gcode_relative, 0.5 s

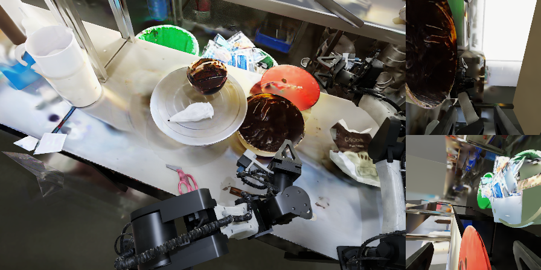R 711 -292 35, 72 67 -19, 4 -31 -95, 94. L 262 -32 188, 97 -26 -5, 5 0 100, 43. Camera 3 190 745, 46 0 -89, 2 -100 1

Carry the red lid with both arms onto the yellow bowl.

T1 G91 G1 X-13.1 Y12.1 Z-8.6 A2.2 B1.3 C5.3 S94.0
T2 G91 G1 X0.0 Y0.0 Z0.0 A0.0 B0.0 C0.0 S42.7
